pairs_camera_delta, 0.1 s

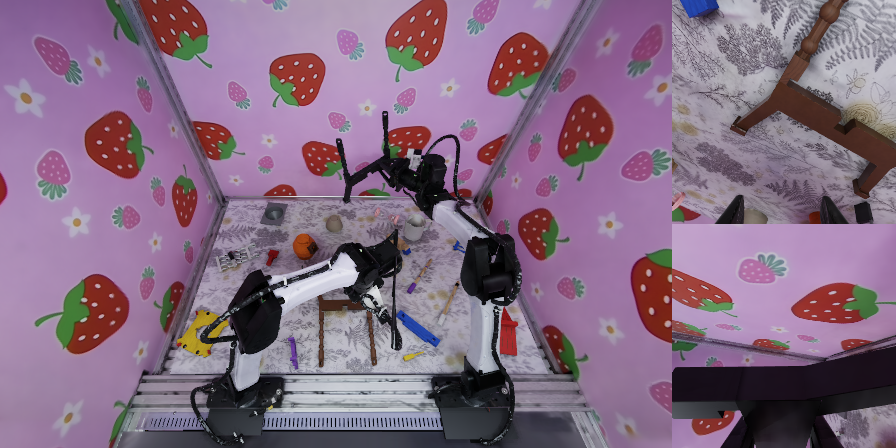R 150 -193 899, -73 -50 47, 18 52 84, 32. L 78 195 816, 6 42 91, -86 48 -16, 45. Camera 882, -1 -64 -77

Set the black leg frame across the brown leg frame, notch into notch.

R: grip=-32 | L: position x=+11 y=+36 z=+9 rotation rx=+0.4 ry=+2.8 rz=+13.3 grip=-1
